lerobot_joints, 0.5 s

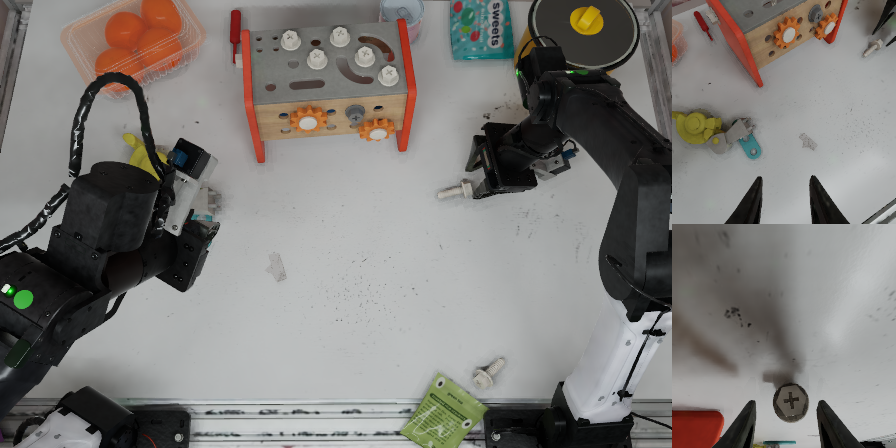R joints 4 120 86 -58 -21 85, 377 -219 34, -6 37 -93, -99 -15 0, 43. L joints -29 57 58 -51 1 0, 239 165 228, 54 -33 -78, -51 -86 1, 32. Camera 12 10 876, 33 -1 -94, 0 -100 1
{"right_j1.pos": 3.8, "right_j2.pos": 119.6, "right_j3.pos": 85.9, "right_j4.pos": -57.6, "right_j5.pos": -21.0, "right_j6.pos": 84.8, "right_grip.pos": 46, "left_j1.pos": -29.5, "left_j2.pos": 56.7, "left_j3.pos": 57.8, "left_j4.pos": -51.3, "left_j5.pos": 0.7, "left_j6.pos": 0.2, "left_grip.pos": 35}

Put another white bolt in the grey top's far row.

{"right_j1.pos": 3.9, "right_j2.pos": 120.1, "right_j3.pos": 84.0, "right_j4.pos": -55.5, "right_j5.pos": -21.9, "right_j6.pos": 84.3, "right_grip.pos": 47, "left_j1.pos": -29.5, "left_j2.pos": 56.7, "left_j3.pos": 57.8, "left_j4.pos": -51.3, "left_j5.pos": 0.7, "left_j6.pos": 0.2, "left_grip.pos": 34}
